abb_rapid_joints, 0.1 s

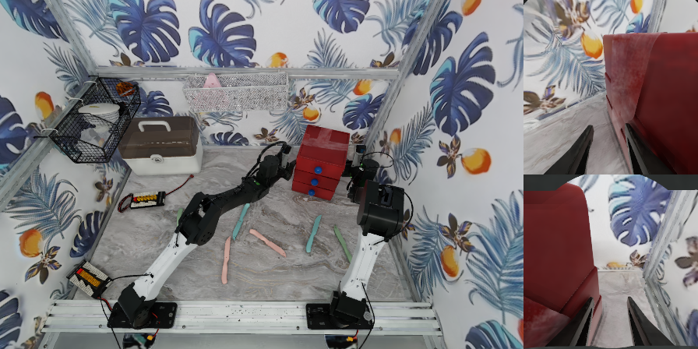R joints -19 127 71 44 -18 -4, 581 -443 116, 98 0 -20, 0 -100 1, 45. L joints -42 156 128 18 -5 -1, 560 -185 128, 78 -60 -18, -61 -80 0, 45. Camera -120 -64 872, 63 0 -78, 0 -100 0
T_ROB_R: MoveAbsJ [-18.5,127.0,71.0,44.2,-18.4,-4.0], vmax, fine, tool0;
T_ROB_R: g_MoveTo 45.4;
T_ROB_L: MoveAbsJ [-41.9,156.2,128.4,17.8,-4.8,-0.9], vmax, fine, tool0;
T_ROB_L: g_MoveTo 44.9;

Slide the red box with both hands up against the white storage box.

T_ROB_R: MoveAbsJ [-17.8,130.3,77.3,40.4,-25.6,-5.8], vmax, fine, tool0;
T_ROB_R: g_MoveTo 44.9;
T_ROB_L: MoveAbsJ [-46.6,154.8,125.7,17.5,-16.9,-4.4], vmax, fine, tool0;
